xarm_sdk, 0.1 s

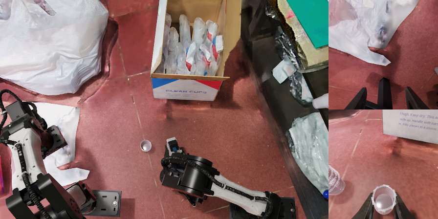R 215 18 33, 83 29 -47, 33 -94 0, 28. L 165 394 216, 1 0 -100, 57 -82 0, 55. Camera -2 34 1211, 29 1 -96, 4 -100 0
right.set_servo_cartesian([214.7, 17.8, 33.1, -179.7, -62.1, 19.0])
right.set_gripper_position(252)
left.set_servo_cartesian([165.1, 394.5, 215.7, 179.8, -0.5, 35.1])
left.set_gripper_position(497)

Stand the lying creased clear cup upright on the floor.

right.set_servo_cartesian([210.6, 12.1, 23.7, -182.1, -61.1, 21.6])
right.set_gripper_position(237)
left.set_servo_cartesian([165.1, 394.3, 215.7, 179.7, -0.5, 35.1])
left.set_gripper_position(491)
